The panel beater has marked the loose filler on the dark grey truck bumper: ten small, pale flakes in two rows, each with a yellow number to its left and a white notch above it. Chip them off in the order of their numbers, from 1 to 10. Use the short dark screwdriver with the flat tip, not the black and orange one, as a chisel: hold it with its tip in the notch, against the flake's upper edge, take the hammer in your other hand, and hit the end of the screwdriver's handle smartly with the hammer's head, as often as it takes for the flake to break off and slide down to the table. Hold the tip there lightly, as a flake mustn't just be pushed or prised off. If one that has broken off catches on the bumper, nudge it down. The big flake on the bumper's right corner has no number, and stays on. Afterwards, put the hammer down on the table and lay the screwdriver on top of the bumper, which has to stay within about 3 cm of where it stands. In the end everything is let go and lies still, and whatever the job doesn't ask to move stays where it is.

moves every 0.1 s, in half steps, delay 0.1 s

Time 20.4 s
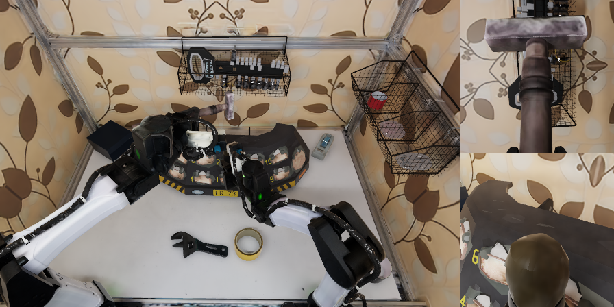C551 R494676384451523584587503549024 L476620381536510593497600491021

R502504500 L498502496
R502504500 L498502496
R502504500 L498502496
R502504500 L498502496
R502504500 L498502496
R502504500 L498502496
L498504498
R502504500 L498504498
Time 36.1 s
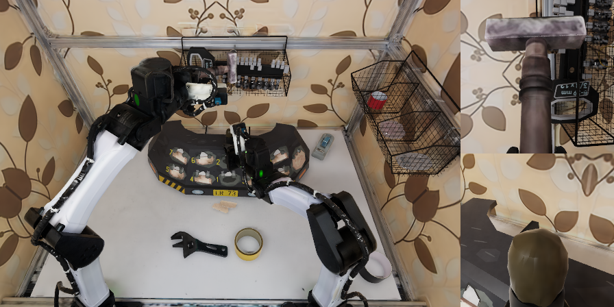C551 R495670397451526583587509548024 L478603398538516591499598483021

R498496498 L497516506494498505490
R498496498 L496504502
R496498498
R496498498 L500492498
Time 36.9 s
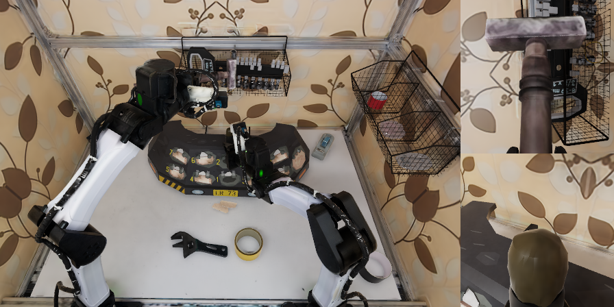C551 R495669398451525584587509548024 L477607399536521591496598479021

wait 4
R500478482502500500490 L502480480504502500490
R499454466 L502464460
R537474446508504499490 L534488435510506499490
R570514431508508495490 L562514410514508497490
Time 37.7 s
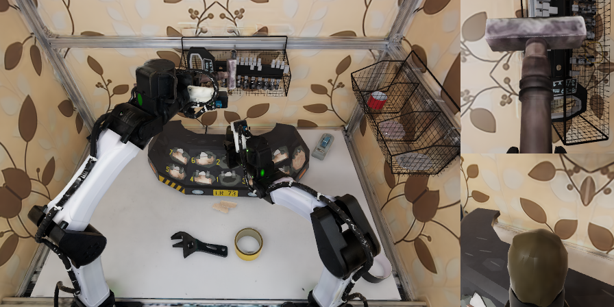C551 R496663395450521584587509549024 L478607398536521591496598479021

R593570439505512491490 L578538408518510496490
R592594457503512490490 L579540424522508494490
R578580479505510493490 L559522460523500490490
R563556484510508495490 L536508479523496490490
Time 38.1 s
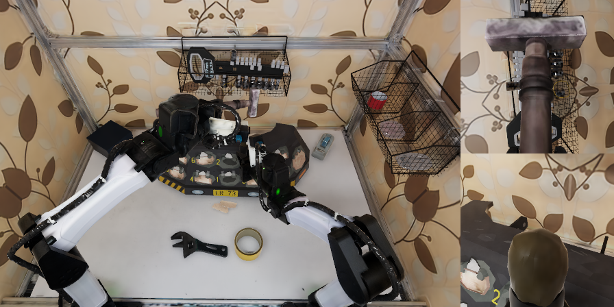C551 R508669386455519587589507545024 L493619383545521587491598481021

R543534488512504497490 L515488487523492488490
R533526489512502497490 L509480489521494488490
R519522492506500497490 L499474490517494490490
R511524493 L497472486513498493490
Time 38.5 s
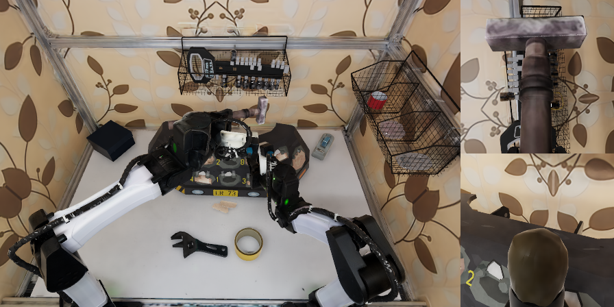C551 R515673385458514590591504542024 L498624383544515589493599487021

R505526493 L495472488511498493490
R505532493495500494490 L491476489508498495490
R505536493493500493490 L491482489506498497490
R507538493493500493490 L491484487
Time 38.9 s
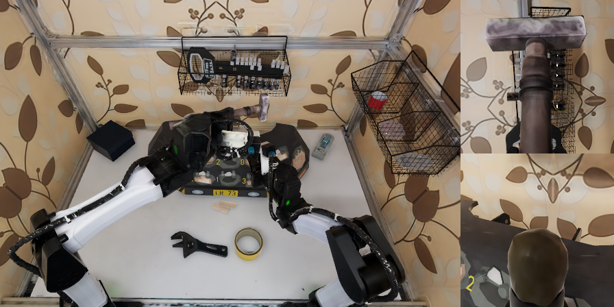C551 R516672385457511590590504543024 L498623383543511589496599490021

R506536495493500495490 L493484489
R504526498496500496490 L495484490
R500516500 L497488494
R500512502 L498494498
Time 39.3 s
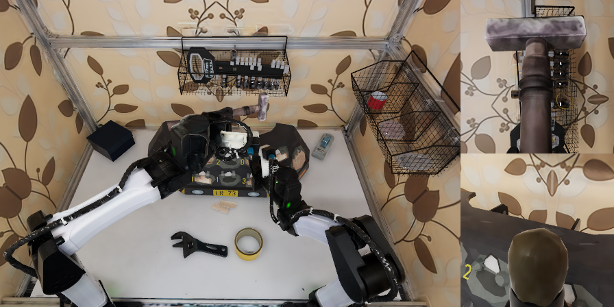C551 R516675384457513589590503543024 L498621381543509590496600492021

R500510500
R500508500 L502506502
R500504500 L502508502
L502506502
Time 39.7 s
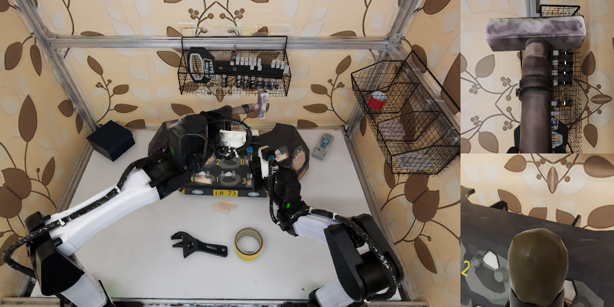C551 R516676384457514589590503543024 L497620381543508590497600493021

L502508502
L502508502
L502506502
L502506502
L502506502
R501506506 L502506500
R501510512 L502506500
R499514516 L502506500
R499510516 L502506502
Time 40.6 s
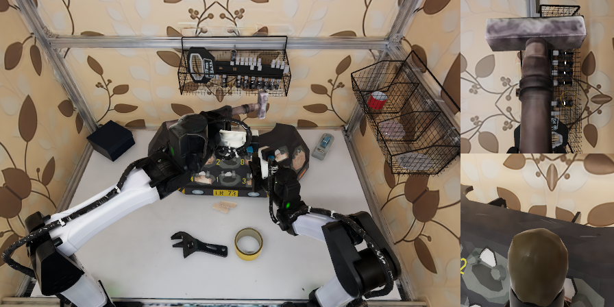C551 R517678385458515589590503543024 L497620381543508590497600493021

R497500514 L502506500
R497492514 L502506500
R497488512 L502506500
R497490512 L502506500
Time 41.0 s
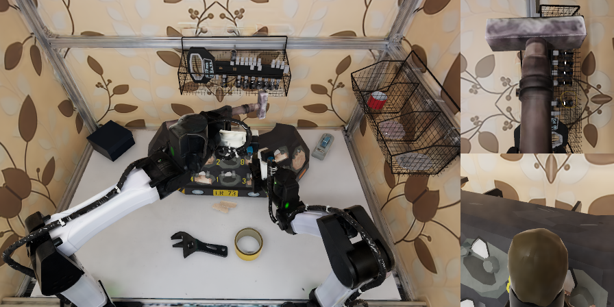C551 R517681386457516589590503543024 L497620381543508590497600493021

R499494510 L502506500
R501498508 L502506500
R500502504 L502506500
R502506502 L500504500
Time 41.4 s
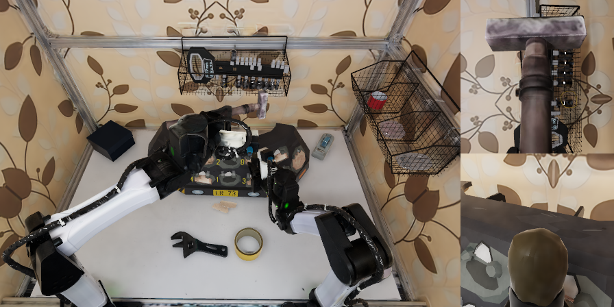C551 R516681386456514589590503544024 L497620381543508590497600493021

R502510498 L500504500
R502512496
R501514492
R499514492
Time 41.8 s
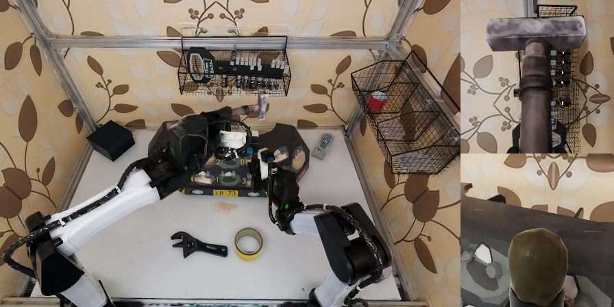C551 R516681386456513589590503544024 L497621381543509590496600492021

R499514494
R502512496496504498490
R502512498496504498490 L501634494
R502512498496504498490 L503770488
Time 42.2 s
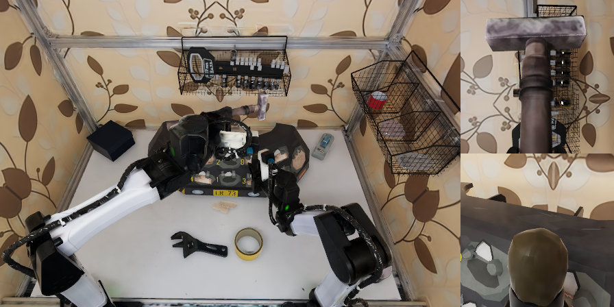C551 R516681385456512589590503544024 L497622381543508590497600493021

R502512498496504498490 L505748489
R502512498496504498490 L510632501
L511454513513500489490
R498482504 L505406510511500493490
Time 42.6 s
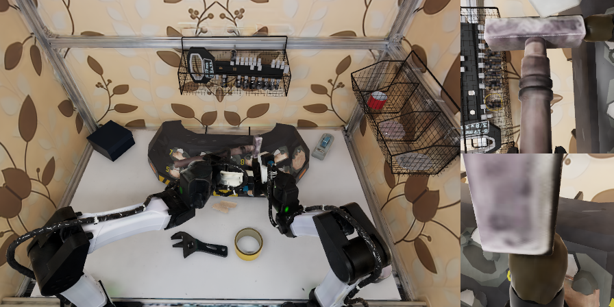C551 R517685384458517589590504542025 L496658379543514589493599488021

R498482504 L503372512509500493490
R498482504 L499348512509498491490
R498484504 L493344509507498493490
R498484504 L488354503506500495490
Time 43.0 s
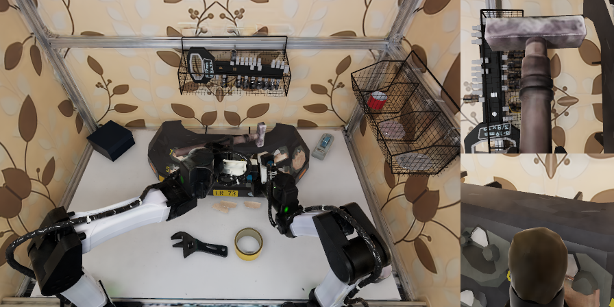C551 R517685384458517589591503542024 L499644380543511590495599491021

R498484504 L486370499
R498486504 L484382499
R498488502 L484418499
R498492500 L486454501
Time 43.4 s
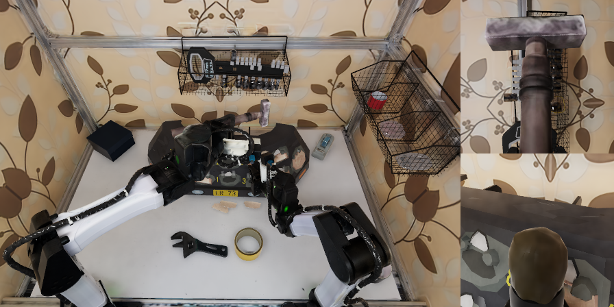C551 R517683385458515590591503542024 L499624381544507590498600493021

L488488505
L488498505496498504490
L490490505
L490480505
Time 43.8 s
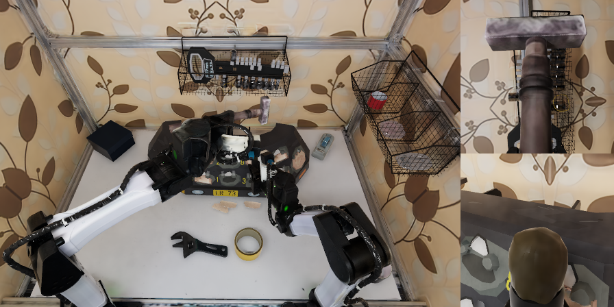C551 R517683385458514590591503542024 L499623380544510589495599491021

L492476505504498496490
L496476502504498496490
L498486500
L500496500
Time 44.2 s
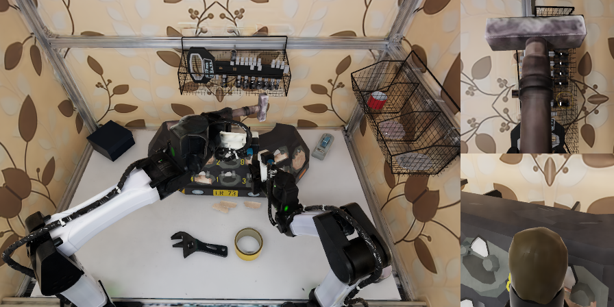C551 R517682385458514590591503542024 L497621381543509590496600492021

R500504500 L502504500
R500504500 L502504500
R500504500 L502504500
R500504500 L502504500
R500504500 L502504500
R500504500 L502504500
R500504500
R500504500
R500504500
R485478487498498500490 L489482487
R470452475 L474462476500498500490
R427446475500494502490 L429464472502494500490
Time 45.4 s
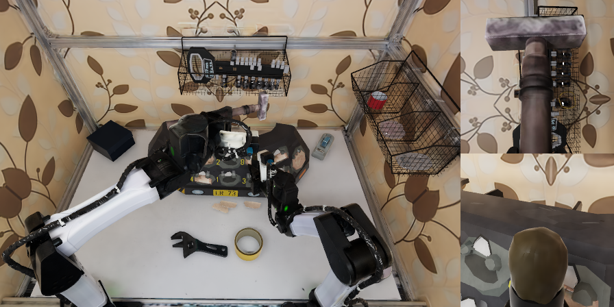C551 R515681384457514589590502543024 L497621381543509590496600492021

R396454484502494504490 L383464469504488498490
R377490499496496502490 L351468472506486495490
R376518509492498499490 L338484485506484497490
R388534524490502499490 L357508501504486500490
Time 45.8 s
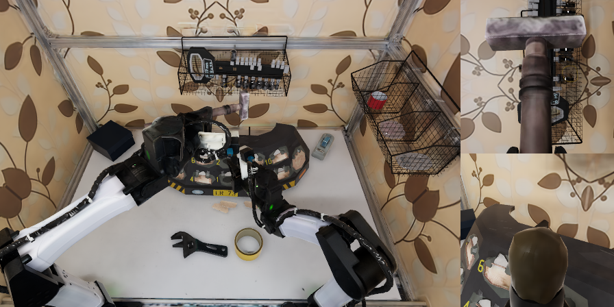C551 R496670380449508585586502551024 L481616377538507592498600493021

R398534530494502499490 L384532509500492504490
R419530532496504500490 L421540513498498504490
R435526530 L443536513
R452522527496504500490 L463520507502506502490
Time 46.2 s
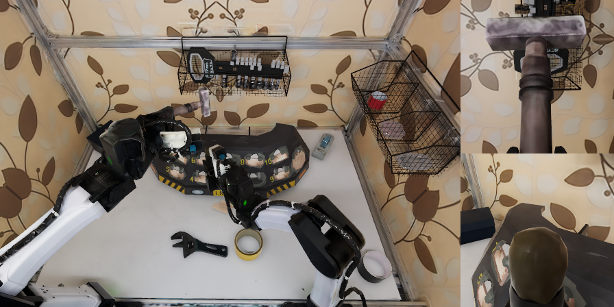C551 R478673382446509584584502554024 L459619379528508596498600492021

R464520523 L470508503506506499490
R479522516 L486494497508506497490
R491526511494504499490 L495488494508506497490
R497528508494504499490 L501486494508506497490
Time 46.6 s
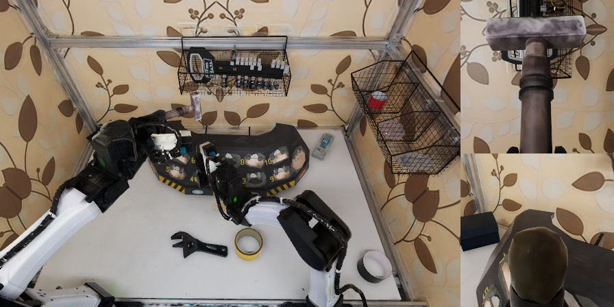C551 R472672385446508584584503554024 L454623381528510595497599490021

R499526508494504499490 L501490494508504497490
R499526508494504499490 L500490496506502497490
R499526508 L498492496506502497490
R499522506 L498492496
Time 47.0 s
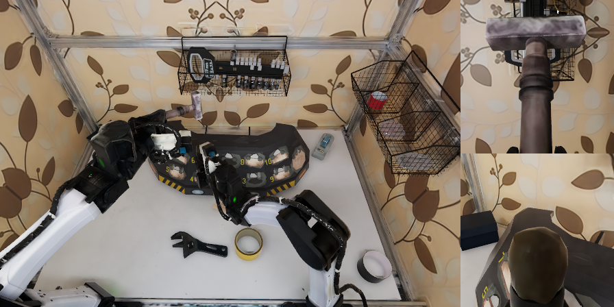C551 R472673385447509584584503553024 L454622381530508595498600492021

R500514504 L498494498
hold
hold
hold
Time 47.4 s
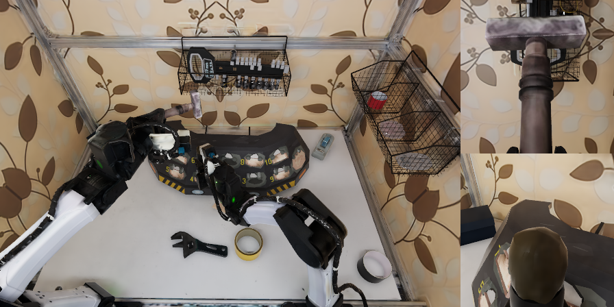C551 R472676386448511584585504552024 L454621380531506595499600494021

L500506500
L500504500
L500504500
hold
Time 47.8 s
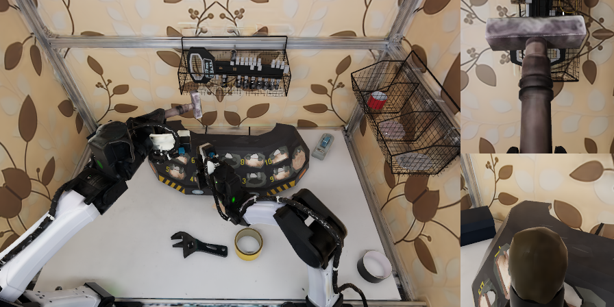C551 R472675386448511584585504552024 L454621380531506595499600494021

hold
R501506506
R501512512
R501516516
R504512518
R503504516
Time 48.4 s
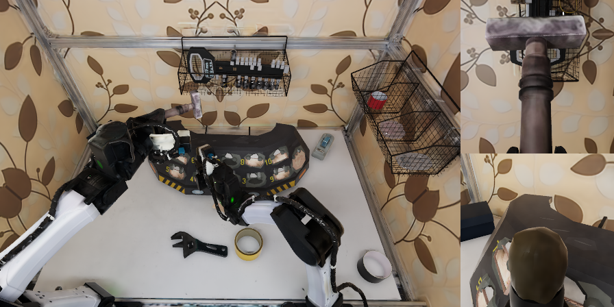C551 R471679387448513584585503552024 L454621380531506595499600494021

R503496516507498505490
R505494516507498505490
R507492513507498505490
R507496509506498503490
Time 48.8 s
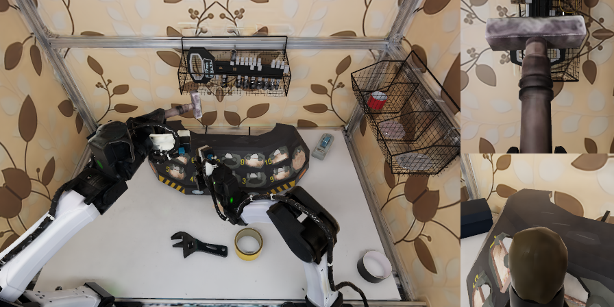C551 R471681388448513584585503552024 L454621380531506595499600494021

R505498506506498503490
R504502504
R506504499
R506508497
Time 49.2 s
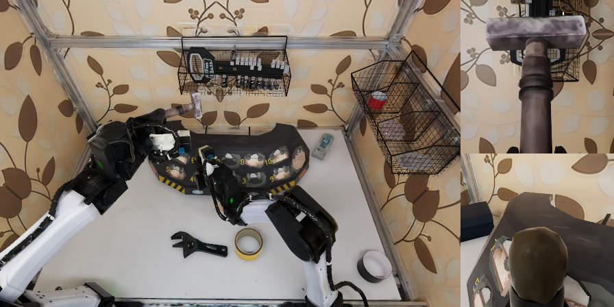C551 R471680388447511584585504553024 L454621380531506595499600494021

R505512493
R507514491
R511516491
R511516491
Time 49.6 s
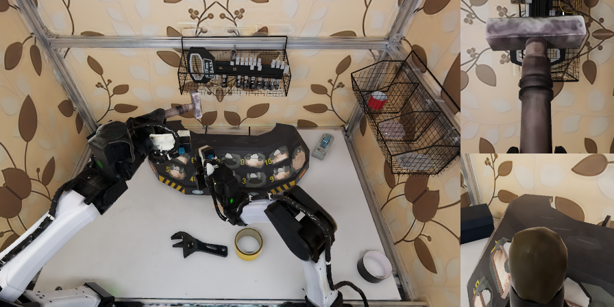C551 R471680388447510584585504553024 L454621380531506595499600494021

R509514493
R507514493 L501636494
R507514493 L505772487
R508514495 L505752489
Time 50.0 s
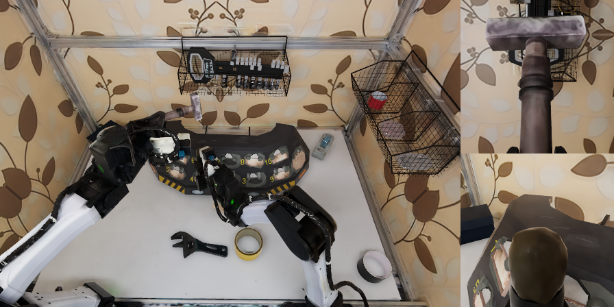C551 R471680388447509584585504553024 L454630379531504595500600495021

R506512497 L506648503
R504506500 L509458513514500495490
R500488504 L509414509510500497490
R500488504 L507384509508500497490
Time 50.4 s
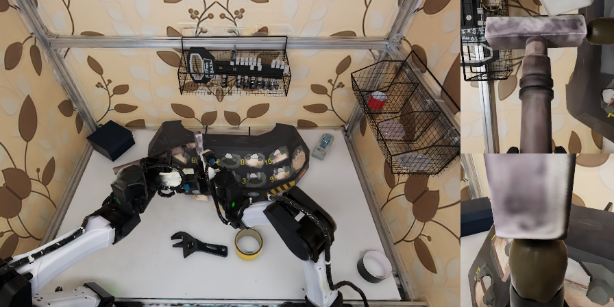C551 R472684386446511584584504554025 L453656378530511595497599490021

R500488504 L505368508508500497490
R500488504 L502372504
R500490502 L500390502
R498490502 L500408502496502504490
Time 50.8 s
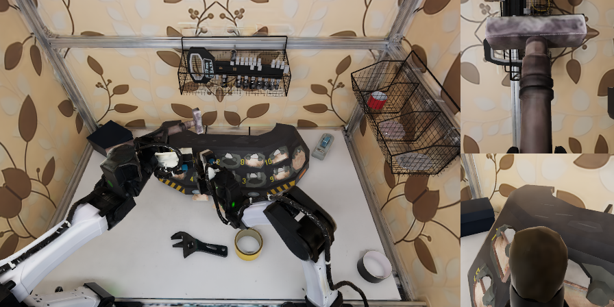C551 R472683386446511584584503554024 L454634380530504595501600496021

R498490502 L502424504492502505490
R500490502 L505464506491502507490
R500492502 L509498509489502507490
R498492502 L511528513489502507490
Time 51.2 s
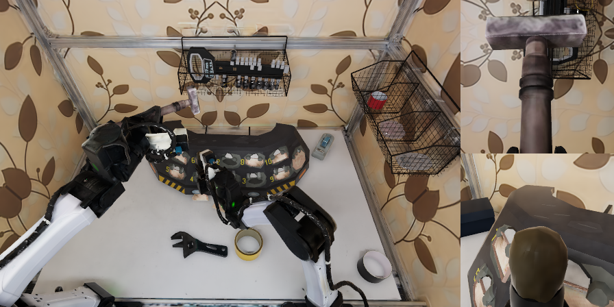C551 R472683386446511584584503554024 L453617379530500595502600499021

R498492502 L511536515487502507490
R500494502 L511526513492502505490
R502496500 L511516511494502505490
L507508509
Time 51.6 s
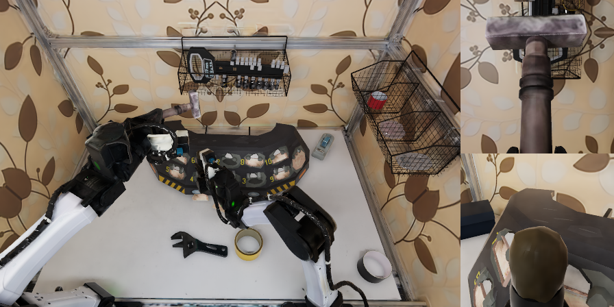C551 R471682387446510584584503554024 L453621380530506595499600494021

L505500506
L502492502
L500486498
L498486498
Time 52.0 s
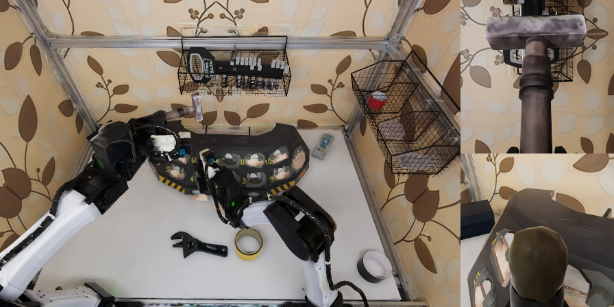C551 R471682387446510584584503554024 L454623381531509595497600492021

L498490498
L498492498
L500494500
L498494500
L498496500
L500496500
L500496500
L500496500
L500496500
L500496500
L500496500
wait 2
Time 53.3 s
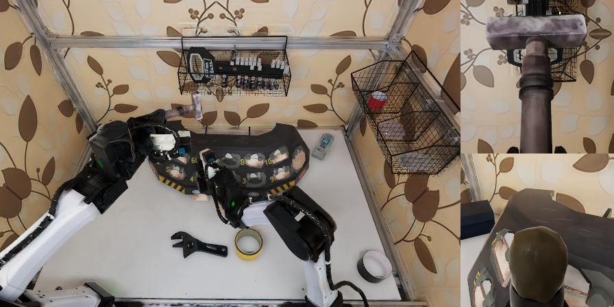C551 R471682387446510584584503554024 L454622380531508595498600493021

hold
hold
hold
hold
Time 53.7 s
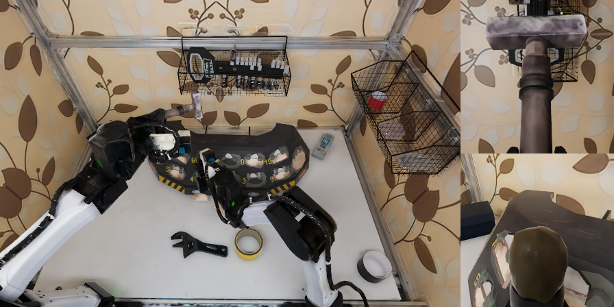C551 R471682387446510584584503554024 L454621381531507595498600493021

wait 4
R491474487 L495480486
R481446474 L489462473500498500490
R446440477498500502490 L453466472502496502490
R406448481498498504490 L415482476502494504490
R390482508 L403514495499494508490
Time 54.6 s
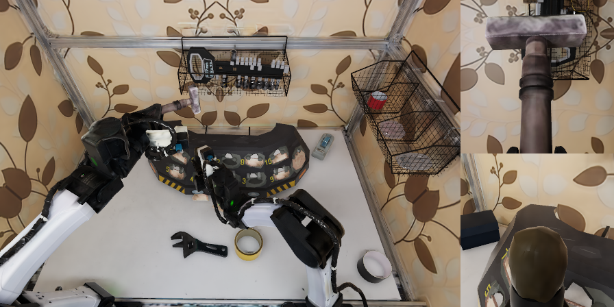C551 R468673384446506584584504553024 L452615379531503595500600497021

R396522530494500497490 L405544519495494511490
R422566545489502491490 L443576533489500511490
R440582546487502487490 L474590541487508511490
R451570537489500491490 L491580537487510509490
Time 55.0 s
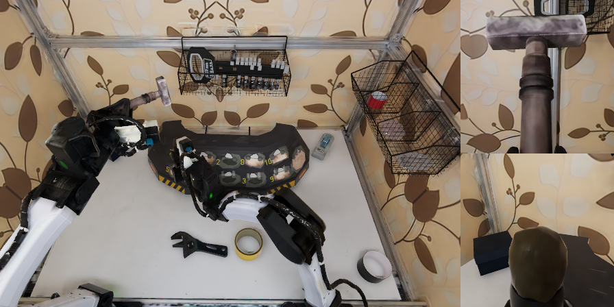C551 R454668387445502584584507555024 L434613380522499597498600501021

R459548530493498495490 L495562533493508507490
R470536521496498496490 L500546522494506503490
R479536512493498495490 L503536512496506502490
R483536508493498493490 L505532510494504503490
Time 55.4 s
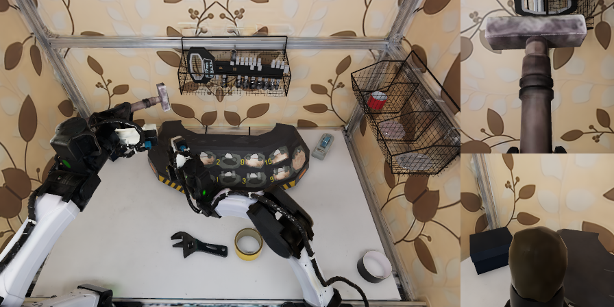C551 R450671391446503584584507554024 L432618384525502597496600499021

R485538507493498493490 L503536510494502503490
R485536507493498495490 L501540510492502503490
R485536507493498495490 L499540510490500503490
R486534505493498495490 L499538508490500503490
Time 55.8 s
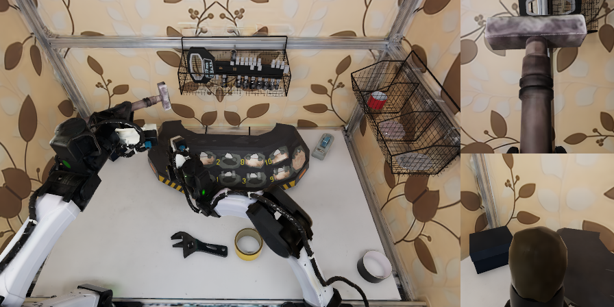C551 R449671391446504584584507554024 L433618384526500597496600501021

R492524501495498494490 L501528506492500501490
R496510500 L500518502
R496498498 L500508500
R496494498
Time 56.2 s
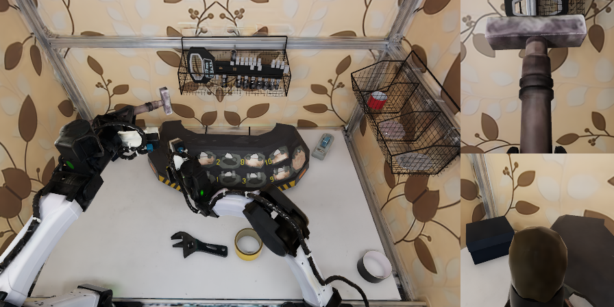C551 R448676392446508584584506554024 L433622385526504596495600498021

R498496498
hold
hold
R500506504
R505514510
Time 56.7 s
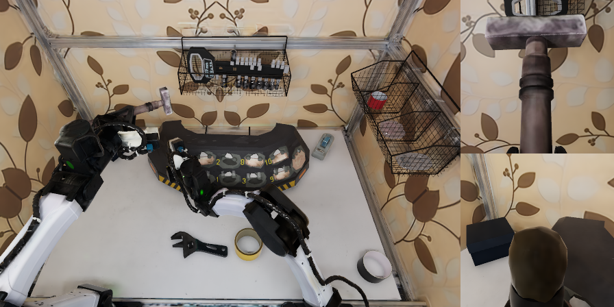C551 R448675392446508584584506554024 L433622385526504596495600497021

R505518514
R509516515
R507508513
R512500517505502506490
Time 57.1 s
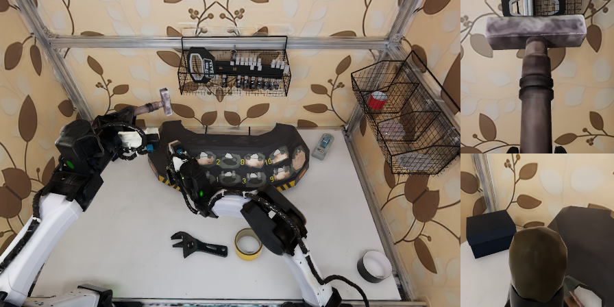C551 R447679392445510583583505555024 L433623385526505596495600496021

R514498517507502505490
R511498515507502505490
R509498509504502504490
R507500505
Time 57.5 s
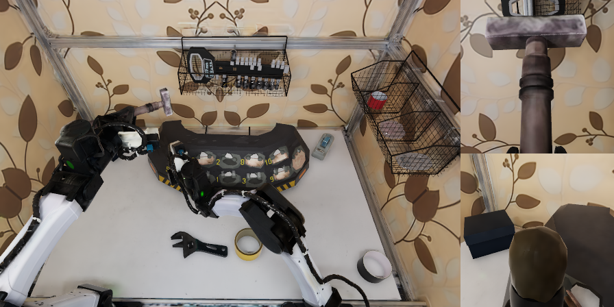C551 R448681393445509583583505555024 L433623385526505596495600496021

R506502503
R504506500
R504508500
R504510500
